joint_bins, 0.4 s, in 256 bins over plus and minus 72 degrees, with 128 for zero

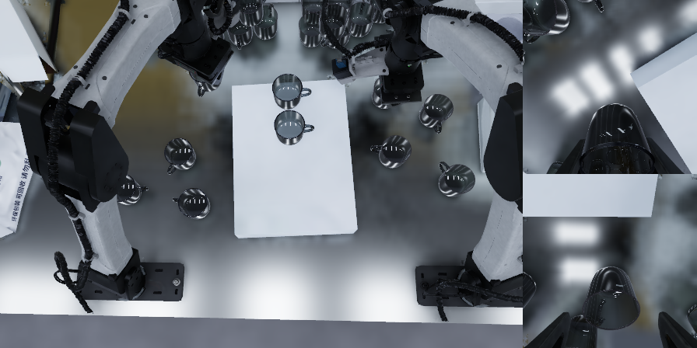R joints 20 117 92 -64 0 -73, 366 -173 64, 2 1 -100, 100 6 2, 80. L joints -22 117 107 -79 0 9, 364 164 128, 1 0 -100, -51 -86 -1, 52. Camera -15 8 851, 25 7 -96, 2 -100 -7

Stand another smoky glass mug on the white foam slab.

128 128 128 128 129 128 204 121 129 129 128 128 48 111
